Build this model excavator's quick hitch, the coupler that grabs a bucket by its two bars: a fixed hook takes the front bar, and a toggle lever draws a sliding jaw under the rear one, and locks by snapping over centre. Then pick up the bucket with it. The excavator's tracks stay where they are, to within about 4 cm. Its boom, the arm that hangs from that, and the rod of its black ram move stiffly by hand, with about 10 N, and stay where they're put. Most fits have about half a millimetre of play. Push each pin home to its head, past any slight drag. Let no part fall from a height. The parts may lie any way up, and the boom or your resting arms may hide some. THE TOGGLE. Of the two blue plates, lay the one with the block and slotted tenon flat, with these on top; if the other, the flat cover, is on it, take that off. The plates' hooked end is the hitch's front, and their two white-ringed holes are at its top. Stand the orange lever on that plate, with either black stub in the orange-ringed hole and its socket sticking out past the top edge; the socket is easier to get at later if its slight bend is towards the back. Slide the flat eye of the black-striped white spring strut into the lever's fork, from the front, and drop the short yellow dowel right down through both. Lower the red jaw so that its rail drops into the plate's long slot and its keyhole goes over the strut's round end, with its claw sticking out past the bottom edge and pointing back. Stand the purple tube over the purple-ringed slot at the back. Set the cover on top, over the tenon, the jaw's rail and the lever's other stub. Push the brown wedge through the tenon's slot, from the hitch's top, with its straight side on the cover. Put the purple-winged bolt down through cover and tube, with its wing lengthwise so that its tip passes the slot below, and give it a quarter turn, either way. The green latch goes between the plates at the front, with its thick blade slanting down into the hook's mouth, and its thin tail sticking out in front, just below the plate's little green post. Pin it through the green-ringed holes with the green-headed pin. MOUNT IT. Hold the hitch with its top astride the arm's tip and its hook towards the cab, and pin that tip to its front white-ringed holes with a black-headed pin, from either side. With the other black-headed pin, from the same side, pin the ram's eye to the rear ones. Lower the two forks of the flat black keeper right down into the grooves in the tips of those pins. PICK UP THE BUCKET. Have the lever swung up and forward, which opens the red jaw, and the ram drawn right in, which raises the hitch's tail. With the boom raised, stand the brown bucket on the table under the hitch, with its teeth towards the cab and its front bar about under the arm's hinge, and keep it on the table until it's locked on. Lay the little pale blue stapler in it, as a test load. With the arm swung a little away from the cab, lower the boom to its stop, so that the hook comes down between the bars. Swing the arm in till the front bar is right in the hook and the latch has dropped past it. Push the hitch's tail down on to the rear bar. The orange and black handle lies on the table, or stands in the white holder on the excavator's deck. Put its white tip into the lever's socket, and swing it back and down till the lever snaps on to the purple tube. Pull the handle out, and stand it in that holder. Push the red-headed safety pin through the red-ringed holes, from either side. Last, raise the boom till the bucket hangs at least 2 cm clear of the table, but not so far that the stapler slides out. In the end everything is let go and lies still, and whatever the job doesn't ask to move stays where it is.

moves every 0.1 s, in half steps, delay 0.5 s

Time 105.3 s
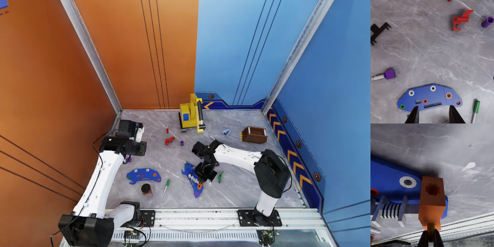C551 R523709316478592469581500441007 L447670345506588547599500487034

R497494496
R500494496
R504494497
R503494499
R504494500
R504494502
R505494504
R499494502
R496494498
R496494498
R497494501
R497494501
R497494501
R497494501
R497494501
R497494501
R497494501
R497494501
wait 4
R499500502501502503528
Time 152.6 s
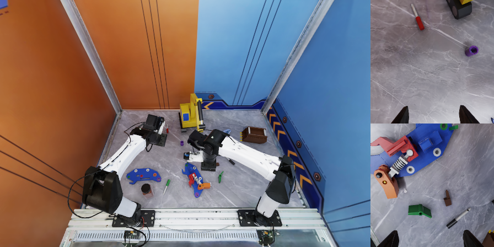C551 R532681333503599517513483598068 L469686370513585551597500474054

R593476547524582547500 L552546512504504497500
R591482550527582546500 L535536506501502498500
R587490544527574540500 L521522503
R580492541527566535500 L513516502
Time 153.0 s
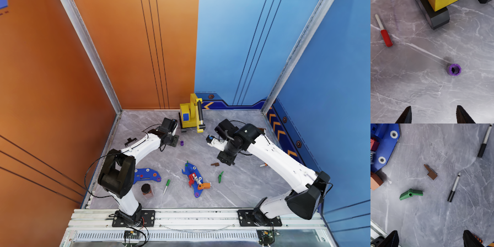C551 R553671337496597525558482579068 L485699378518584551594500466049

R554492530523546526500 L507514499
R534490525522530519500 L507512499
R509486522518514513500 L507514499
R498486519517506510500 L506514496
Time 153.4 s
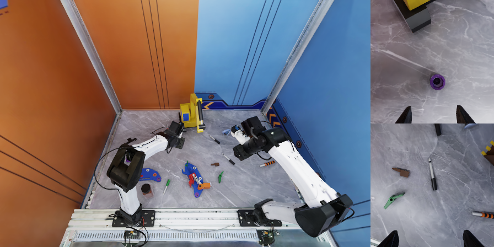C551 R573670342494594535590490543068 L493706379521583551593499463049

R493484519515502510500 L504510497
R491484518516502508500
R492484516516500508500
R492484516514500507500
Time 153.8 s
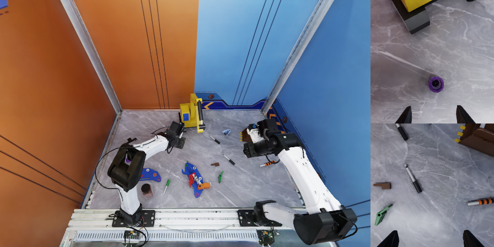C551 R584671344496591540598496517068 L493706380521583552593499463049

R493486514513500506500
R495490511509500504500
R497496507505500503500
hold
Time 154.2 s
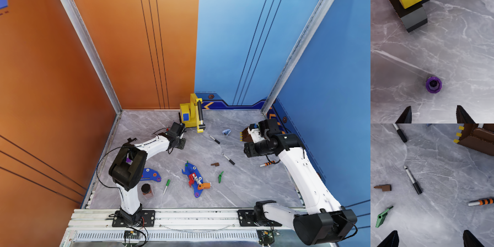C551 R585671345496591541599498516068 L494707379521583551593499463049

hold
hold
hold
hold
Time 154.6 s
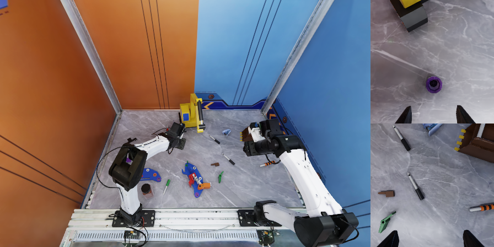C551 R584669346493588546599500515068 L494708379521583551593499463049

L505506509503500499500
L509510518505500498500
L512528526503500499500
L513540528
L515536529
L516522532
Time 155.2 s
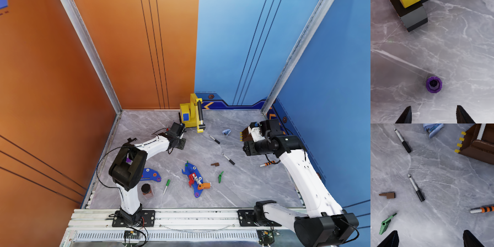C551 R583669347493588547599500515068 L494708379521583551593499463049

L514506531505500498500
L514498531508500497500
L512486530508500497500
L510482525508500497500
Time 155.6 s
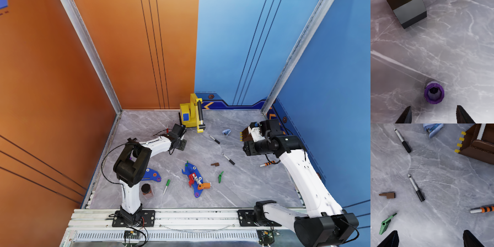C551 R583669347493588547599500515068 L495715381520584550593500463049

L509476522508500497500
L509476522506500496500
L508478520506500496500
L508478520506500496500
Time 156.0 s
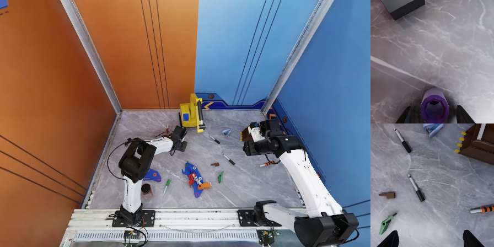C551 R583669347493588547599500515068 L495720382519585548593500463049

L506484514
L503490508
L500496504
hold
